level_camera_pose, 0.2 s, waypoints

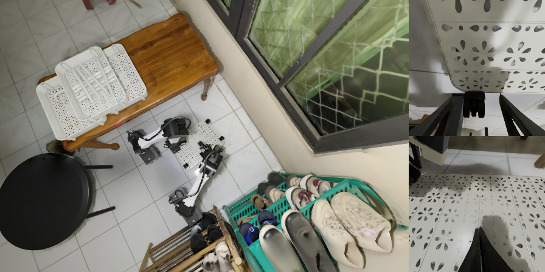R -39 1330 180, -57 58 59, 74 4 68, 0. L -249 1315 170, -12 99 -9, 62 0 -79, 73. Camera 1402, 0 98 19, 100 0 0
R490832295443558559574504568000 L438829292488599491562500421073

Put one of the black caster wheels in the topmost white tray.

R490839291447565555575506566000 L437830293488599491562500421054
